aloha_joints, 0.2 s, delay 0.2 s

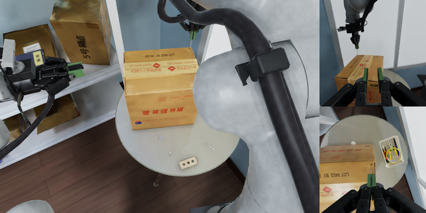R joints 39 16 -45 -95 11 106 -3, 621 -239 339, -1 -1 -100, -5 -100 1, 4. L joints -68 -72 82 -143 -25 128 104, 452 155 399, 13 -99 0, -99 -13 0, 24. Camera 8 2 838, 54 -11 -84, -18 -98 1
[-1.178, -1.263, 1.428, -2.495, -0.431, 2.227, 1.809, 0.26, 0.688, 0.277, -0.789, -1.659, 0.196, 1.843, -0.057, 0.05]

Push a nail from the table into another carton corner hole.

[-1.178, -1.263, 1.428, -2.495, -0.431, 2.227, 1.809, 0.27, 0.690, 0.273, -0.787, -1.683, 0.201, 1.883, -0.064, 0.00]
